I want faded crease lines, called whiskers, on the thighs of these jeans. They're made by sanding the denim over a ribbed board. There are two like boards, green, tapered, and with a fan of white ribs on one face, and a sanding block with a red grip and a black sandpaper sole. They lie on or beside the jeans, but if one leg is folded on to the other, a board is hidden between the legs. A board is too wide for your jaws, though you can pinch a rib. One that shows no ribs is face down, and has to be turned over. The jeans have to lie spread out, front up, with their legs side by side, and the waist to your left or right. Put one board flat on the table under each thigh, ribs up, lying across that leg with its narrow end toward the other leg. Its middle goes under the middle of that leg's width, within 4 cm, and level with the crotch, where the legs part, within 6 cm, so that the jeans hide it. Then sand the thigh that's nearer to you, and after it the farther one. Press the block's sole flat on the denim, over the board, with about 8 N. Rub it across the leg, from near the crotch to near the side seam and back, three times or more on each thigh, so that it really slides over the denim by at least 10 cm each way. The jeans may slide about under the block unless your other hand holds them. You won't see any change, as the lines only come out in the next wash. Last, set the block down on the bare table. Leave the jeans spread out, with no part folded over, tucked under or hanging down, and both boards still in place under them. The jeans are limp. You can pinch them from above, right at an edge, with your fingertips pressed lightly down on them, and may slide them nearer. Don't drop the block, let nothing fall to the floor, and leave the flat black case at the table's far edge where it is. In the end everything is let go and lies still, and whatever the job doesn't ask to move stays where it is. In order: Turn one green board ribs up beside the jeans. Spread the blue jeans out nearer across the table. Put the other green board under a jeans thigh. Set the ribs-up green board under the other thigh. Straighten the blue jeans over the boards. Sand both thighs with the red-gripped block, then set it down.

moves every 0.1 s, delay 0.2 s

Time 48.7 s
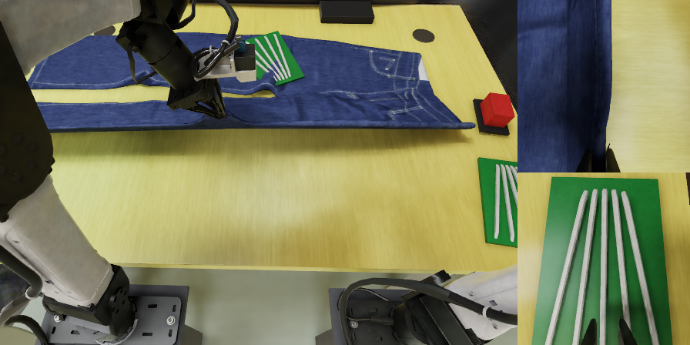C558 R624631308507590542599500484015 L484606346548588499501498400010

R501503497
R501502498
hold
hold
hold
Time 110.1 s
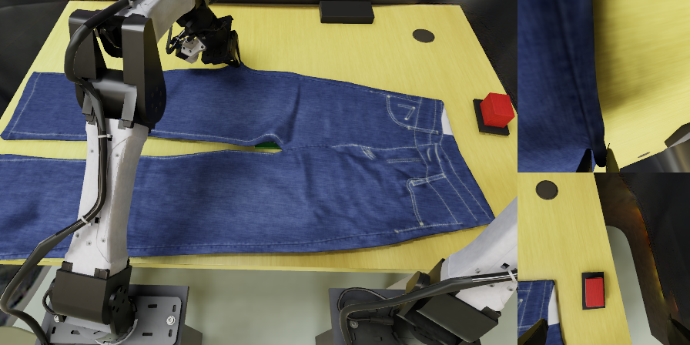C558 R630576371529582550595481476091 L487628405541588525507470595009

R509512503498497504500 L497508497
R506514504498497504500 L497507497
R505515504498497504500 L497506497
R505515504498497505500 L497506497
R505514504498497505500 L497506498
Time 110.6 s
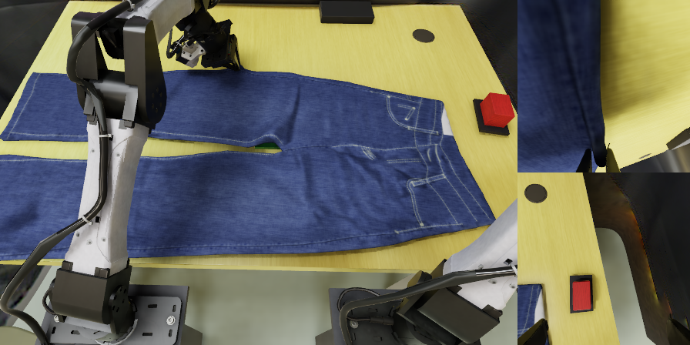C558 R636574371530581551595480476091 L487630405542588523506472596009

R505514504499497504500 L498503499
R502515504499497504500
R499515504498497504500
R498515505498497505500
R497515506498497505500
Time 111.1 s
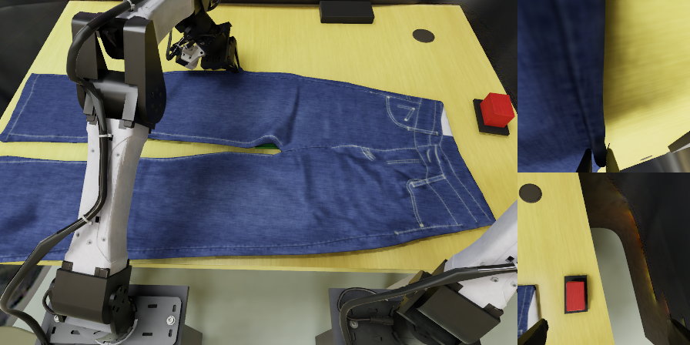C558 R639574370530581551595480476091 L487631404542588522506473596009

R497517505498497505500
R497517504498498505500
R497515503498498504500
R497512502499499503500
R498508500
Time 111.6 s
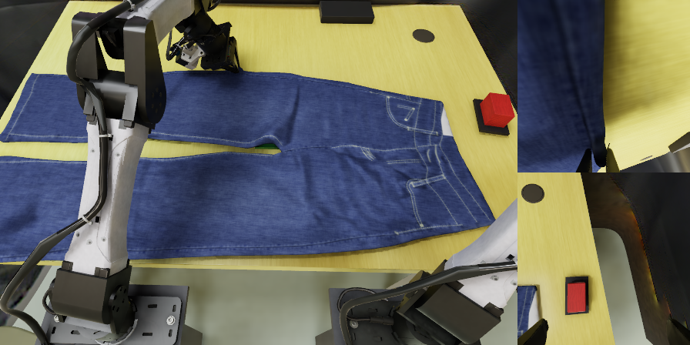C558 R639575371528581551596481478091 L487632404542588522506473596009

R499505500
hold
hold
hold
hold
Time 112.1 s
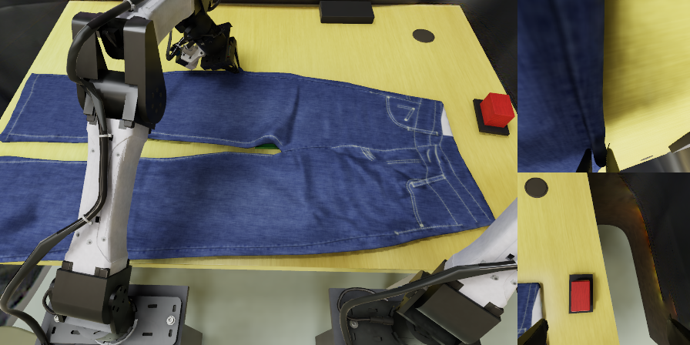C558 R639578371525583550596484479091 L487632404542588522507473596009

R500498499
R500497499
R499497499
R499495499
R500495499
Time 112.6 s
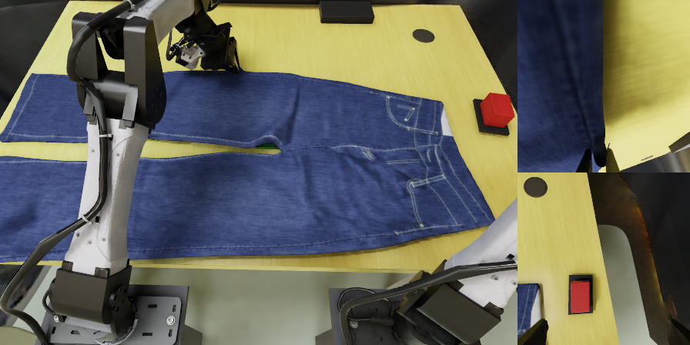C558 R639579372525583550596484479091 L487632404542588522507473596009

R499495499
R500495499
R500495499 L500500500500500500540
R499495499 L500499500500500500540
R500495499 L500499501500500499527
R500495499
R500496499
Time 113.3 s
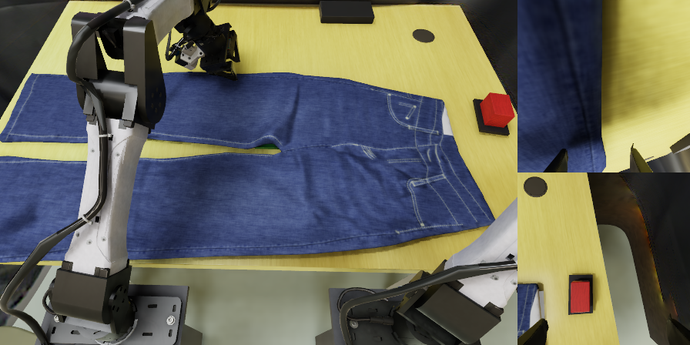C558 R639579372525583550596484479091 L486632404541588522507473596047

R500496499
R500497499
hold
R497515499496500503500 L501492505503499500500
R493531497492500507500 L502485508506499499500
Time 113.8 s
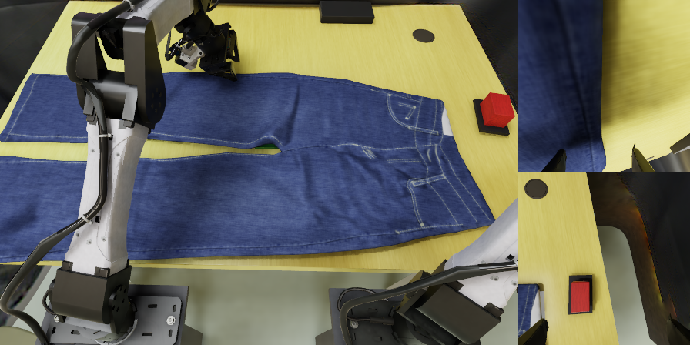C558 R639578371525582550596483479091 L486632404541588521507473596049

R490542496489500509500 L502479511509499499500
R488553496486500511500 L503473508510501500471
R487559497485500512500 L504470500509503502471
R488564498485500513500 L505463498511504503486
R487571499483499514500 L509460496512508506500
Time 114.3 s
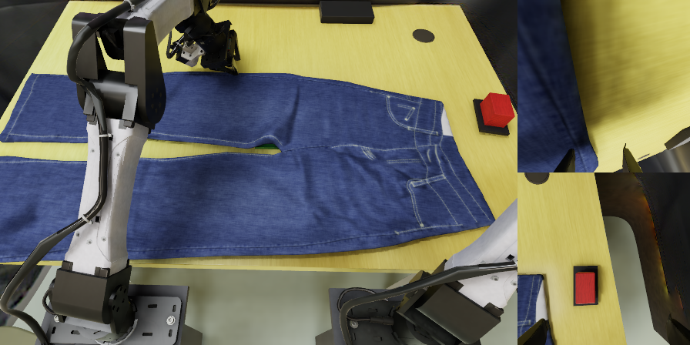C558 R637583369521587545597487479091 L486632406542587525507469595028

R485573499482499515500 L511461492511511509500
R485565500483499513500 L514466491510513509500
R486562503489498509500 L518469487509516511500
R489558506494498505500 L520468485510518513500
R489546503495498504500 L516465492511514509500
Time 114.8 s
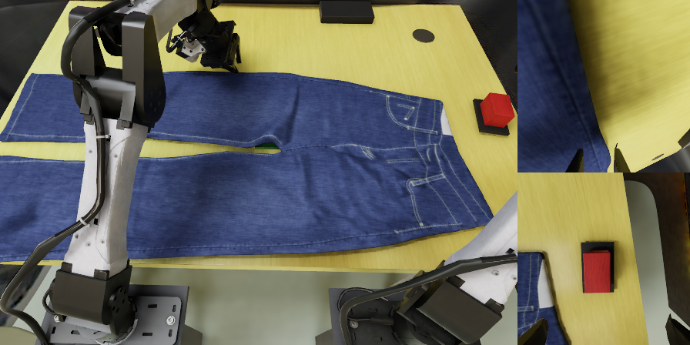C558 R634602366508595529598498479091 L487630403537590524519467592021

R488530500496499504500 L517463494512515509500
R491520504 L516463491511517511500
R491516503 L518465488512519513500
R490511503498498501500 L522466489513521513500
R491507504 L521469487512520513500
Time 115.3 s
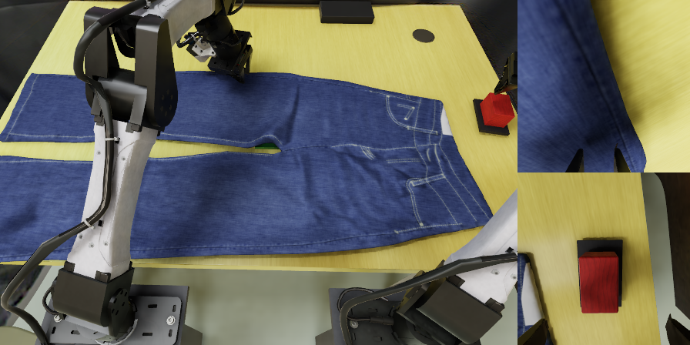C558 R633616366505597525598500479091 L492631397528594518541471586021

R491506504 L516472488511518512500
R492506504 L511474490510515511500
R492506504 L506475492508510508500
R493505503 L505476493507509506500
R496505501 L506476492506508505500
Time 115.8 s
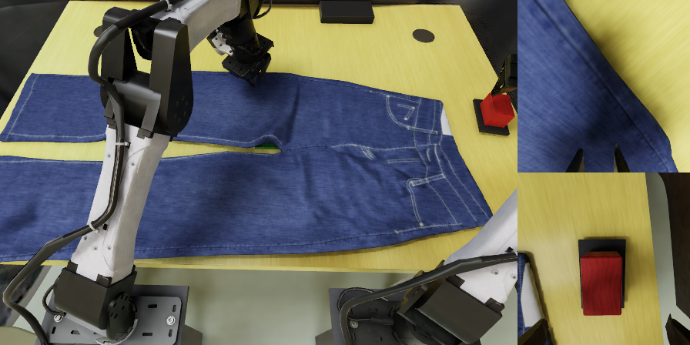C558 R632617366505597525598500480091 L499631393518596520564473572021

R499504500 L508476490506509505500
R501503499 L510476490506509506500
L510476490506509506500
L509475492506508504500
L506475495506505502500
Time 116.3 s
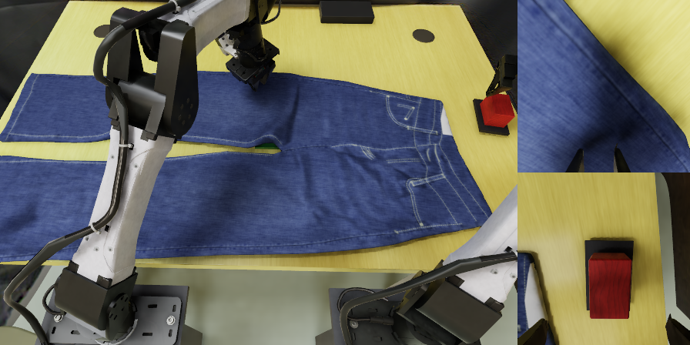C558 R631617367504597524598500481091 L500632390512597519572478566021

L504475496505503501500
L503474497505502501500
L504473497505502500500
L505473497505502500500
L505473498506502499500
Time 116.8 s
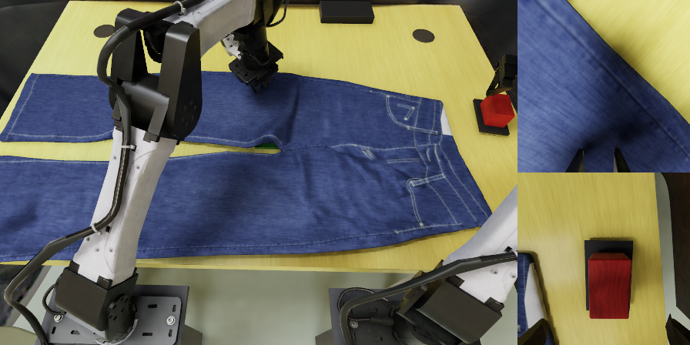C558 R631617367504597524598500481091 L501632389510598519575480563021

L505475498505502499500
L503481500504501499500
L501491501
hold
L500502500
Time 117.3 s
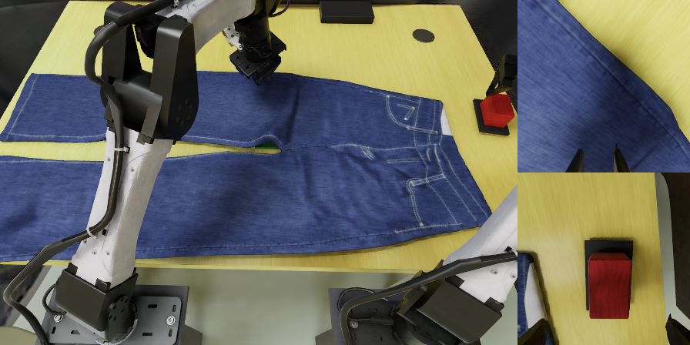C558 R631617367504597524598500481091 L502625389511597523576477561021

L500502500
L500502500
L500502500
L500502500
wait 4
R502507503500502501500
R504513506500503501500
R504520507500503501500
R503525507499503501500
R501524504
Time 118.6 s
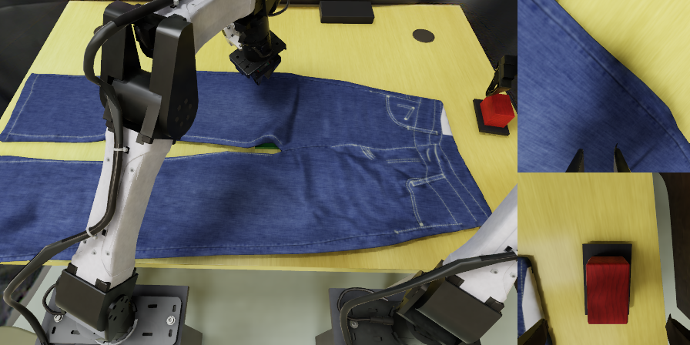C558 R632619368505597525598500480091 L502625389511597524576477560021

R499523502
R498521501
R498515501
R497513501
R498512501
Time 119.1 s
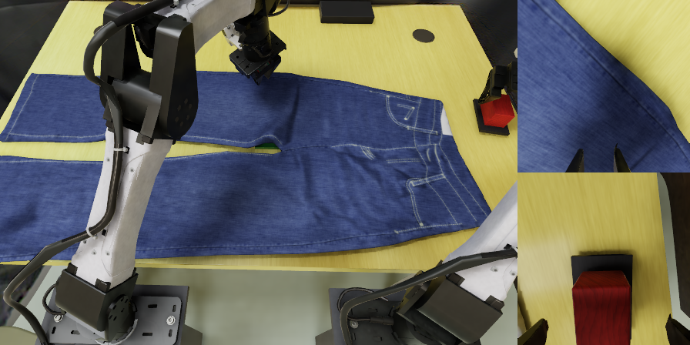C558 R633627370505597525597500478091 L502625389511597524576477560021

R497514501
R497515501
R497515501
R497513501
R497510501
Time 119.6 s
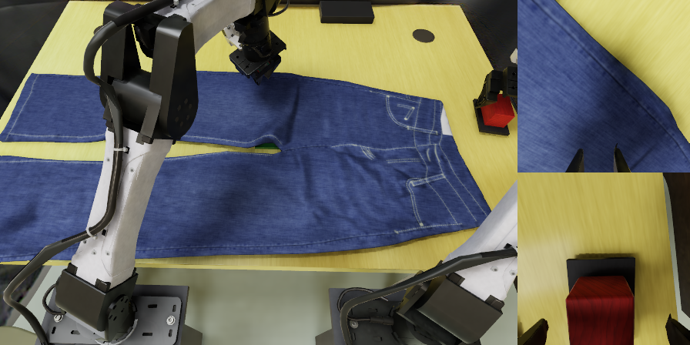C558 R633629370506597525597500477091 L502625389511597524576477560021

R497507501
R497506501
R497506501
R497505501
R498503501
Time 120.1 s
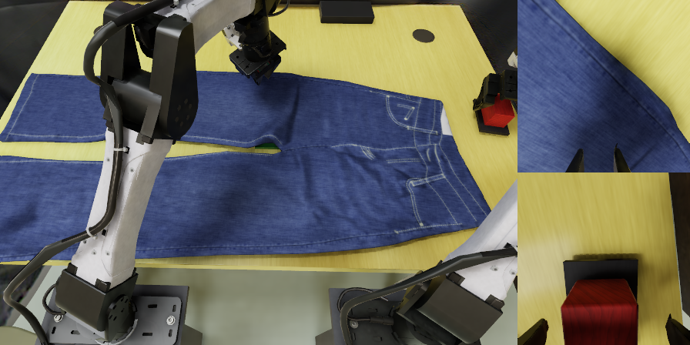C558 R633632370505597525597501477091 L502625389511597524576477560021

R498501501
hold
hold
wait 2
R500499500500500500460
R500499500500500500460
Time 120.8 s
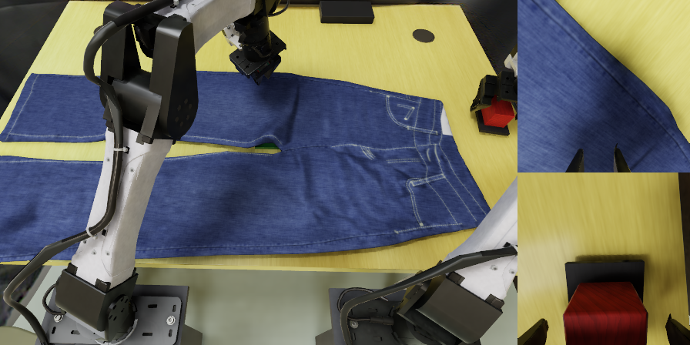C558 R632633370505597524597501477091 L502625389511597524576477560021

R500499500500500500460
R500500500500500500460
R500499500500500500460
R500500500500500500460
R500499500500500500460
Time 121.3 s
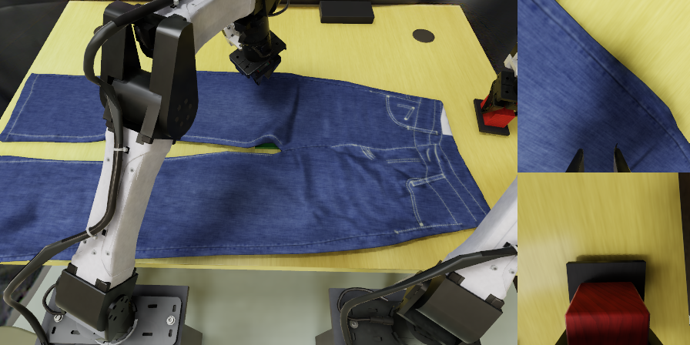C558 R632633370505597524597501477043 L502625389511597524576477560021

R495486497 L501506500
R490472495 L500512500
R487461494 L500515499
R477460490502498499490 L499514498
R471461489505498497490 L499512498
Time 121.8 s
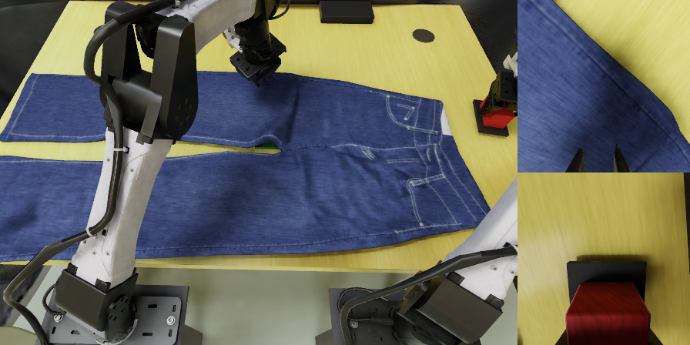C558 R630632369503598521597502477043 L502628389511596524576476560021

R465464485506498496490 L499511497498500501500
R475468491507499496490 L500506497
R475473490506499496490 L500505498
R473477487505499497490 L499508496498500501500
R466477483504499497490 L498510495497500502500
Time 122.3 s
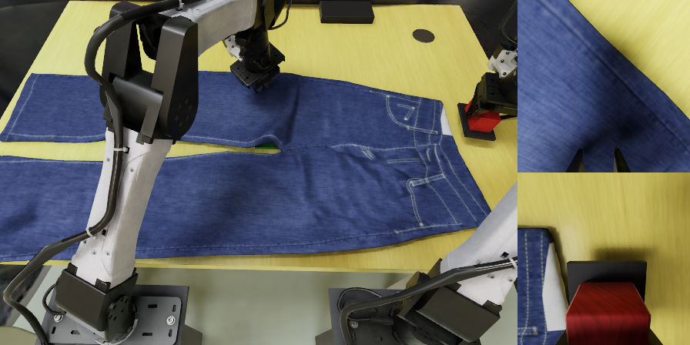C558 R617627362501598520598503481043 L501632388510597523576477561021

R475476490505499497490 L498510494497500502500
R476475491506500497490 L498509495497500502500
R474478488506500497490 L498509495497500502500
R466480483505499497490 L498509495497500502500
R475479490505499497490 L498509495497500502500
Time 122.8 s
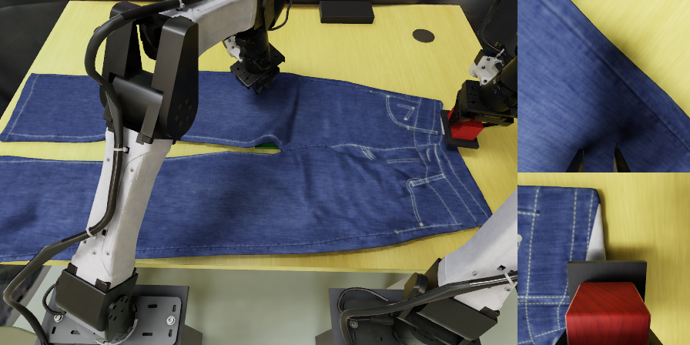C558 R605626355501598520598502483043 L501632388510597523576477561021

R475479490505500498490 L498509495497500502500
R473482487505500498490 L498509495497500502500
R466483483505500498490 L499508497
R475482490506500498490 L499508497
R476482490506501498490 L499508498
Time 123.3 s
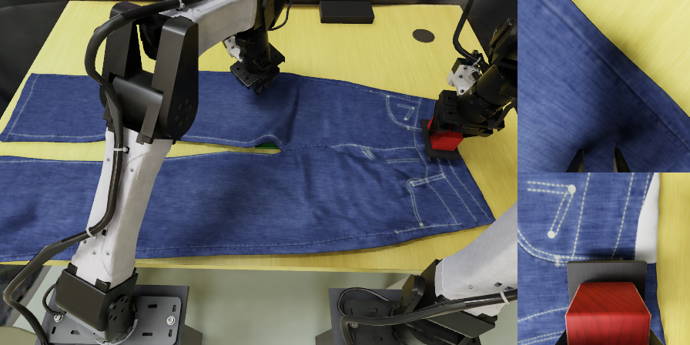C558 R591625348501598519599502486043 L501632388510597523576477561021

R473485488505501498490 L499507498
R466486484505500498490 L500507498
R475485489505500498490 L500506498
R477485489505501498490 L499506498
R474487487505501498490 L499506498
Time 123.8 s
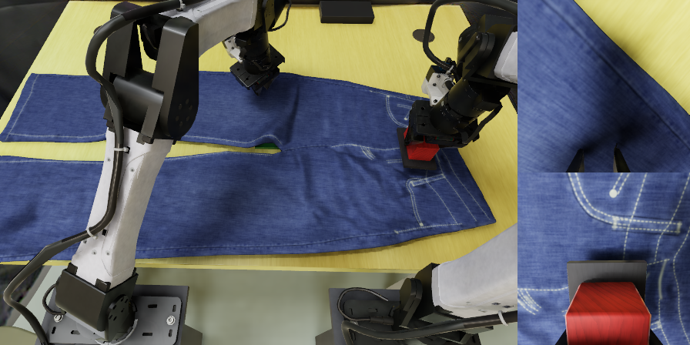C558 R577623341501598520599502489043 L501633388510597523576478561021

R466488483504500499490 L499505498
R476488487504501499490 L499506498
R476488487504502499490 L499505498
R473490483503502499490 L499505498
R466490480503501499490 L500505498
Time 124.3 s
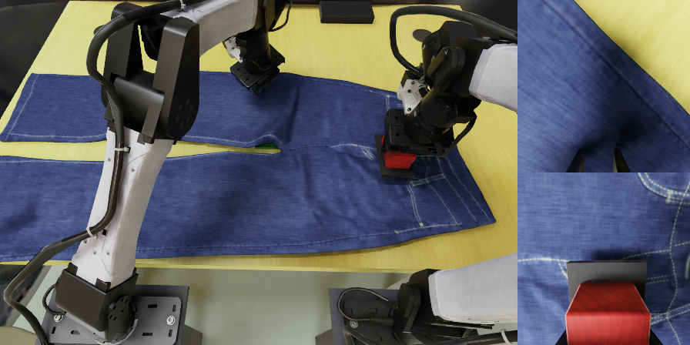C558 R564621335501597522600501492043 L501633388510597522576478561021

R476490486503503500490 L500505498
R476491488503503500490 L500505498
R473492488503503499490 L499505498
R465492485503502499490 L499505498
R476492490503503500490 L499505498
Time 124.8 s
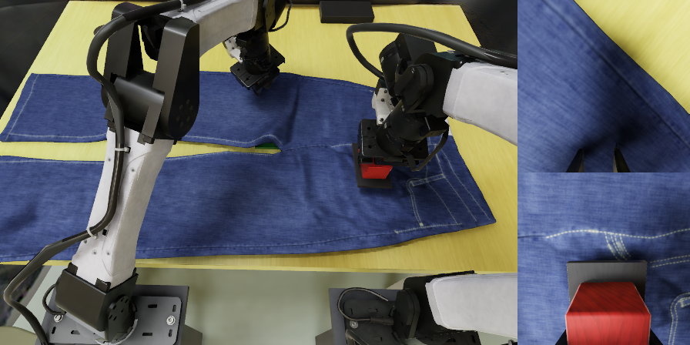C558 R551620329501598522600500495043 L501633388510597523576478561021

R476493494504504500490 L500505498
R472493497503504500490 L499505498
R464494497503502500490 L499505498
R474494501503504500490 L500505498
R474491512504504500490 L500505498
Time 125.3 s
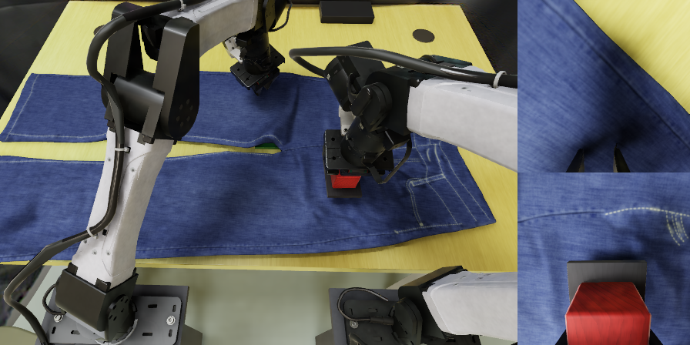C558 R537621324501598522600499499043 L501633388510597523576478561021

R470489521505503500490 L499505498
R466490524505502501490 L499505499
R472491521505502501490 L499505498
R478493520505502501490 L500505498
R481495519506502502490 L499505498
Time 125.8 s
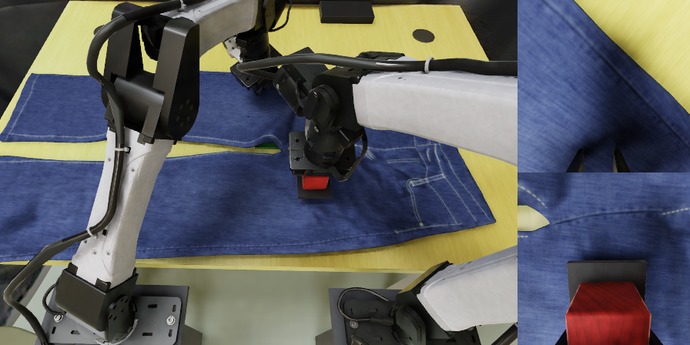C558 R524623326503598520600497499043 L501633388510597522576478561021

R483496518506501502490 L500505498
R486495516505501501490 L500505498
R488493515505501501490 L499505498
R488492515506501502490 L500505498
R489492515506501502490 L500505498
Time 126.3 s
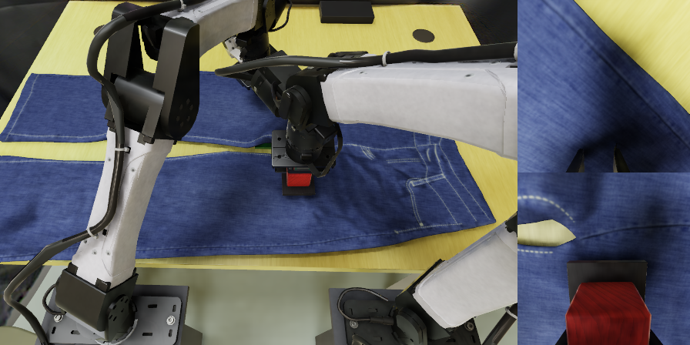C558 R518626329503598520600497499043 L501633388509597522576478561021

R489492515505501502490 L499505498
R489493515505500501490 L499505498
R490492514505500501490 L500505498
R493492511505500501490 L500505498
R494491510504500502490 L499505498
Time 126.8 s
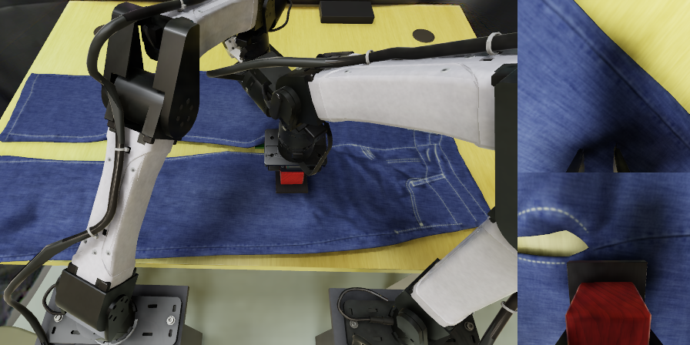C558 R516627331503598521600497499043 L501633388509597522576478561021

R495491509504500502490 L500505498
R495491509504500502490 L500505498
R496491509504500502490 L499505498
R496492508503500501490 L500505498
R497493506 L500505498
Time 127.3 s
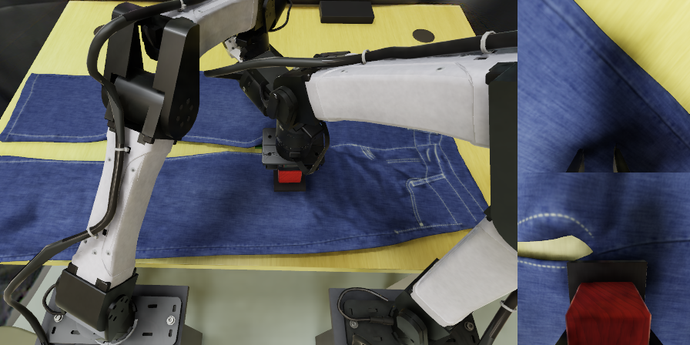C558 R515627332503597522600497499043 L501633388509597522576478561021

R499496504 L499505498
L499505498
L499505498
L500505498
L499505498
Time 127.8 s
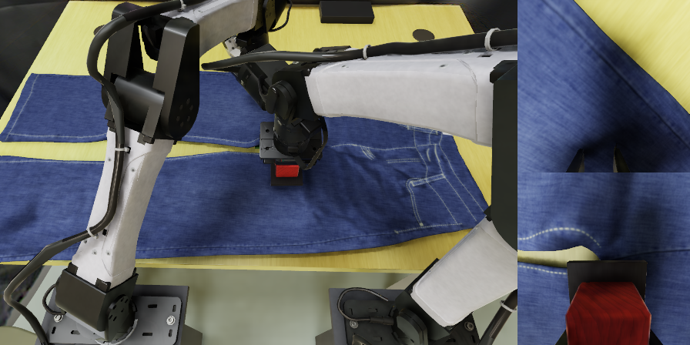C558 R514625334502597525600499498043 L501633388509597522576478561021

L499505498
R501504499 L499506498
R501508499 L499507497
R501511499 L498509496
R502513497 L498510495
R507518488495500497490 L497510494
R512521481491500496490 L497510494
R514523468488499495490 L497510494
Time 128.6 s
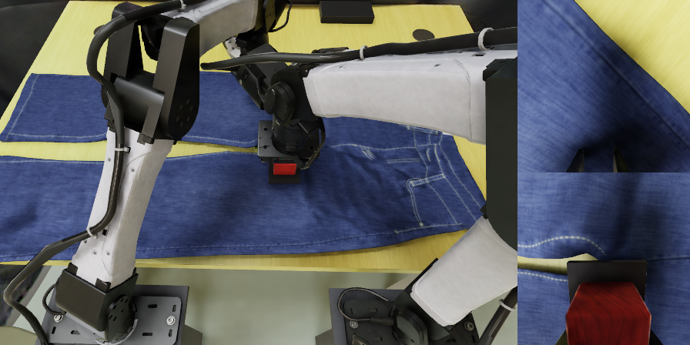C558 R513626335501596526600499498043 L501633388509597523576478561021

R514523456486499494490 L497510494
R514523455486499495490 L497509494
R515524443485498494490 L497509494
R516524436485499494490 L497509494
R517524433485499494490 L497509494
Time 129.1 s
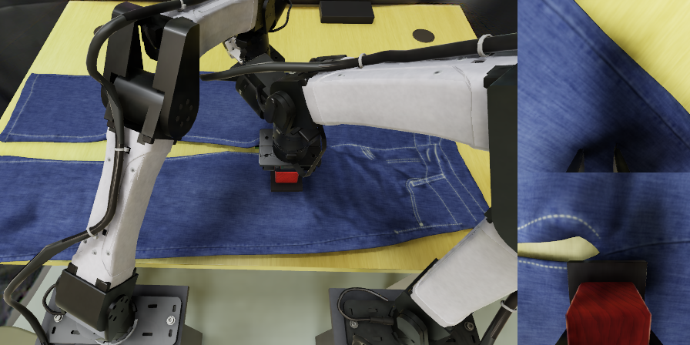C558 R514627331503597524600498498043 L501633388510597523576478561021

R515523432486500495490 L497509494
R514522429487500495490 L497509494
R514521432487500495490 L497509494
R514520433488501496490 L497509494
R513518433490502497490 L497509494
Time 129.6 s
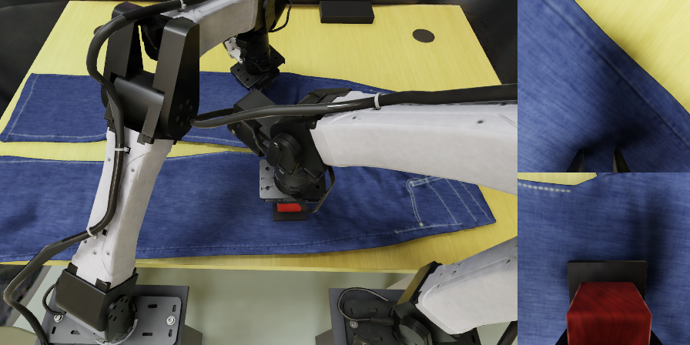C558 R514627315504597524600495501043 L501633388509597523576478561021

R514518444490502497490 L497509494
R513516462491504497490 L497509494
R511514474493504497490 L497509494
R509512492497503498490 L497510494
R508509509502503499490 L497509494
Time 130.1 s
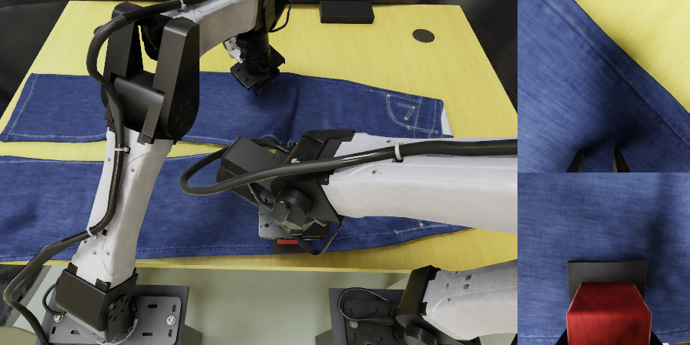C558 R513628302504597524600496501043 L501633388509597523576478561021

R508509516503502499490 L497509494
R509509528502502498490 L497509494
R511510539502502497490 L497509494
R514511542500501495490 L498509494
R514511545501500494490 L497509494
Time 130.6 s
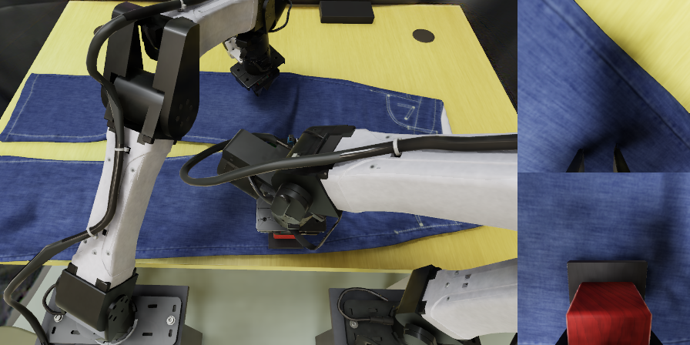C558 R512628306501597525600500498043 L501633388509597523576478561021

R514512546500498494490 L497509494
R514512544500498494490 L497509494
R514513543499498494490 L497509494
R513513541499498495490 L497509494
R512512529498498495490 L497509494
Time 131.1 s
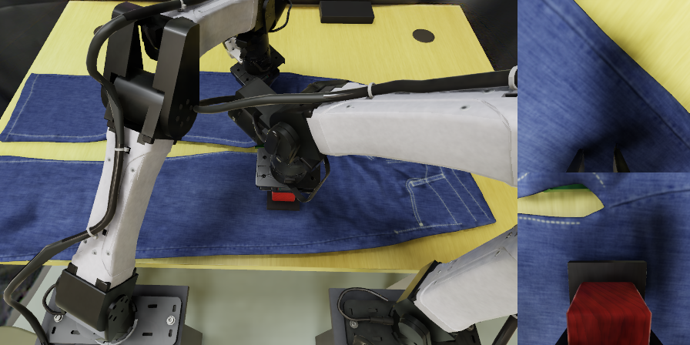C558 R512628324501597526600500496043 L501633388509597523576478561021

R512511515497498496490 L497509494
R500500500500500500490 L500500500500500500500
R500500500
R502501498
R502501498
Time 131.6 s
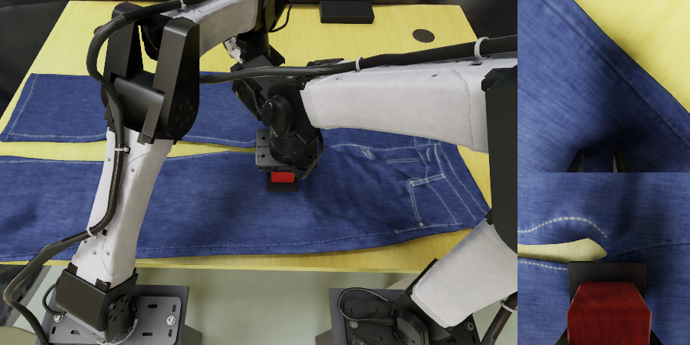C558 R512628332501596527600500498043 L501633388509597523576478561021

R502501498
R506500497499501499490 L500503500
R510500495498500499490 L499505498499500500500
R510502495 L498509495497500501500
R508505495 L497511494497500502500
R511509489495500498490 L498510496497500501500
R515514483492500496490 L498510496497500501500
R517517469489499495490 L498510496
R518521456485499494490 L498510496
R519521456485499494490 L498510496
R518522447485499495490 L498510496
R518524438485499495490 L498510496
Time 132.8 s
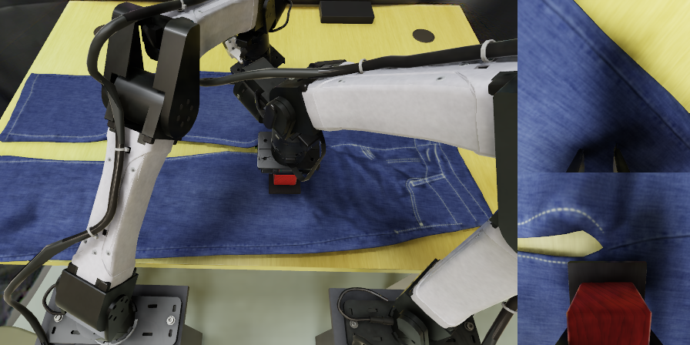C558 R513627330502597525600498498043 L501633388509597523577479561021

R517524432484500494490 L498510496
R515523429485500495490 L498510496
R513522428486501496490 L498510496
R513522431486501496490 L498510496
R512520433487502497490 L498510496
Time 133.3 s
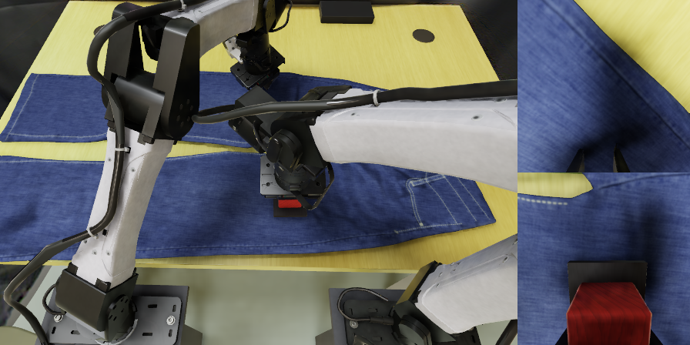C558 R514627317505597525600495499043 L501633388509597523577479561021

R510518433489502498490 L498510496
R509516446491502499490 L498510496
R509513463493504499490 L498510496
R509511491497505499490 L498510496
R508509510502504499490 L498510496
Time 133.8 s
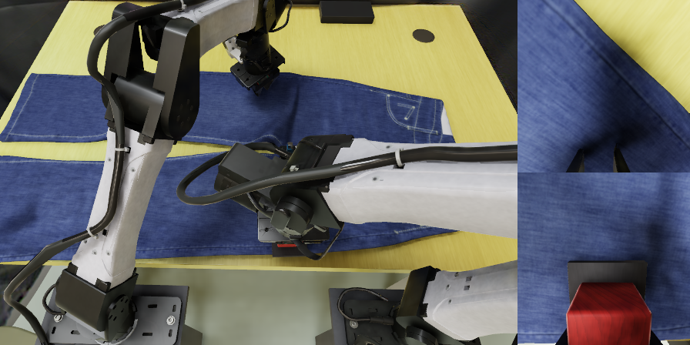C558 R513628300504597525600496501043 L501633388509597523577479561021

R509508513502503499490 L498510496
R511510525501502498490 L498510496
R513511534500501496490 L498510496
R514511540499500495490 L498510496
R514512543500499494490 L498510496
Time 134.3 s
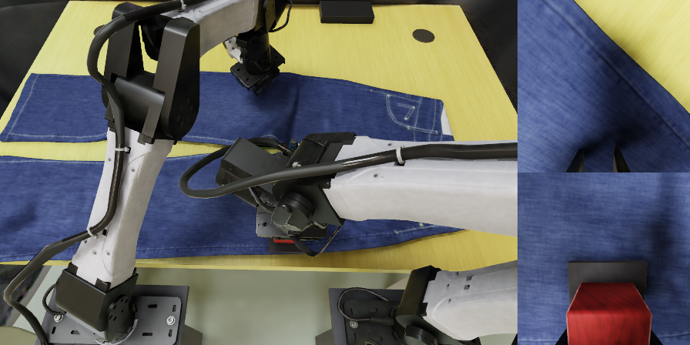C558 R512628304501597526600500496043 L501633388509597523577479561021

R515512544499498494490 L498510496
R514513541499498494490 L498510496
R514512540499498494490 L498510496
R513512539498498495490 L498510496
R512511528498498496490 L498510496
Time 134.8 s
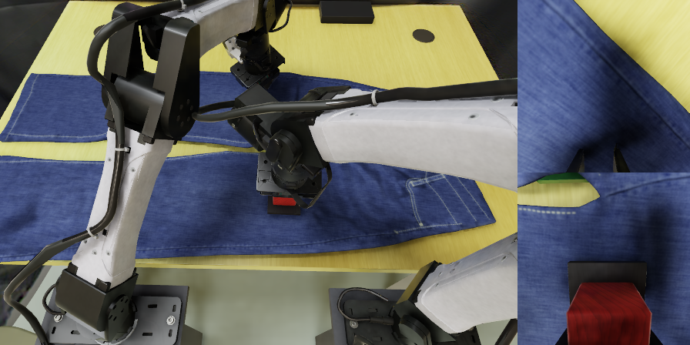C558 R512628322501596526600500495043 L501633388509597523577479561021

R511510515497498496490 L498510496
R513514490492498495490 L498510496
R515518473488498494490 L498510496
R517520461485498494490 L498511496
R518521447484498494490 L498510496
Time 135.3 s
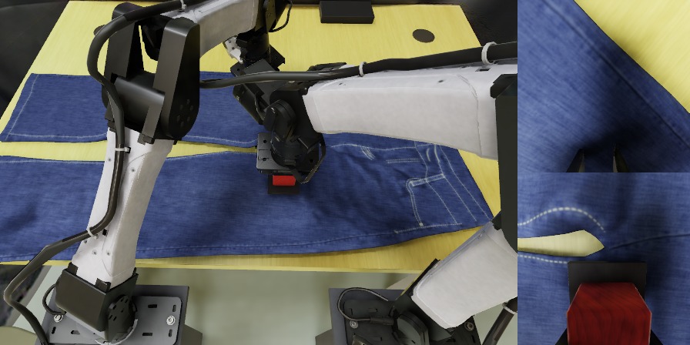C558 R512628330501596527600500497043 L501633388509597523577479561021

R519523436484498494490 L498510496
R518524432484499494490 L498510496
R515523430485500495490 L498510496
R514522428486501496490 L498510496
R513521432486501496490 L498510496
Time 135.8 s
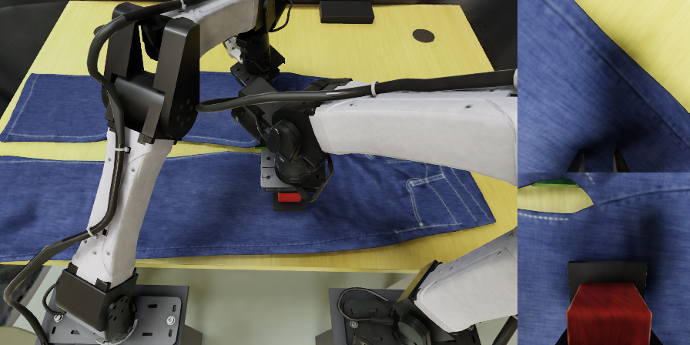C558 R514627320504597525600496499043 L501633388509597523577479561021

R511519433488502497490 L498510496
R510518434489502498490 L498510496
R509515446491503499490 L498510496
R509513464493504499490 L498510496
R508511491498505499490 L498510496
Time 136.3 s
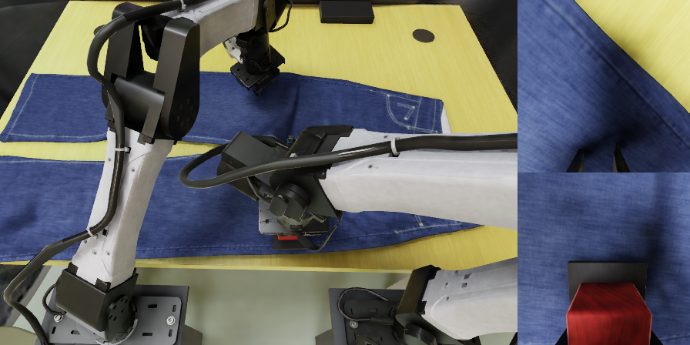C558 R513628302504597525600495501043 L501633388509597523577479561021

R508509510502504499490 L498510496
R509508513502503499490 L498510496
R510509525501502498490 L498510496
R513511534500501496490 L498510496
R514511540500500495490 L498510496
